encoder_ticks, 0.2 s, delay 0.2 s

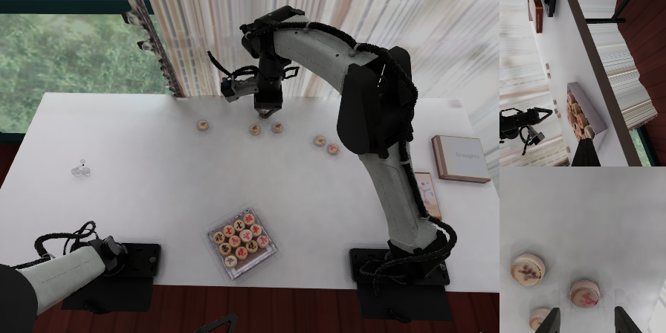R joints 35 143 128 -74 -3 -58, 394 -21 34, -1 6 -100, 100 5 -1, 43. L joints -142 108 56 -57 -61 -21, -104 41 65, 67 -59 -46, -34 31 -89, 0. Camera -38 2 614, 41 2 -91, 2 -100 -1
2448,3672,3509,1205,2011,1392,43,434,3279,2682,1403,1358,1807,0

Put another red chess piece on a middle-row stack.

2452,3677,3477,1236,2016,1396,44,434,3279,2682,1403,1358,1807,0
